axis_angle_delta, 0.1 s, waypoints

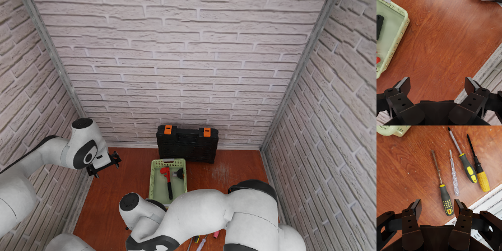R 157 149 138, -2 0 -100, -63 -77 1, 51. L 370 326 314, 0 0 -100, -57 82 0, 85. Camera -121 -52 1157, 69 0 -73, 2 -100 1

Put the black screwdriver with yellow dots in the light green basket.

right position: -4.6 0.9 -2.7; rotation: -0.12 -0.23 0.97 4.5; gripper: 5.1
left rotation: -0.63 -0.06 -0.77 0.3
